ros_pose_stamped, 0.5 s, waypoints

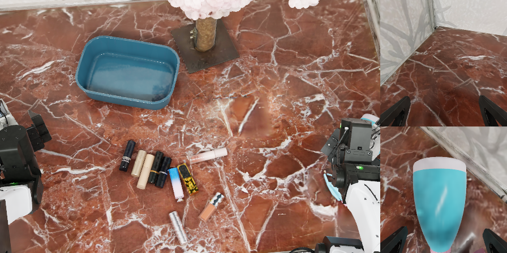R 238 -414 73, 43 -47 -77, -72 -70 2, 95. L 377 371 86, 83 36 -42, 38 -92 -3, 96. Camera -128 3 1149, 40 -3 -92, -9 -100 0
right_pose: {position: {x: 0.2380, y: -0.4139, z: 0.0735}, orientation: {x: 0.868, y: -0.362, z: 0.308, w: 0.143}}
right_gripper: {position: 0.0950}
left_pose: {position: {x: 0.3765, y: 0.3706, z: 0.0858}, orientation: {x: -0.829, y: -0.155, z: -0.525, w: 0.117}}
left_gripper: {position: 0.0956}

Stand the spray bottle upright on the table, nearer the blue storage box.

right_pose: {position: {x: 0.2583, y: -0.4257, z: 0.0467}, orientation: {x: 0.842, y: -0.345, z: 0.384, w: 0.159}}
